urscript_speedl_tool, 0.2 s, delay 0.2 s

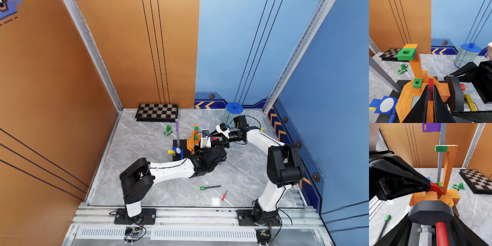R 143 716 472, -97 25 -3, -3 1 100, 64. L 92 683 456, -2 27 96, 100 -1 2, 9. Camera 897, -1 77 64, 100 1 0

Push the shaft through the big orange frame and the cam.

speedl(in_tool([0.010, -0.007, -0.007, -0.01, 0.05, -0.03]), a=5) # right
rq_move(46) # right
speedl(in_tool([-0.003, 0.003, -0.001, -0.02, -0.01, 0.01]), a=5) # left
rq_move(189) # left
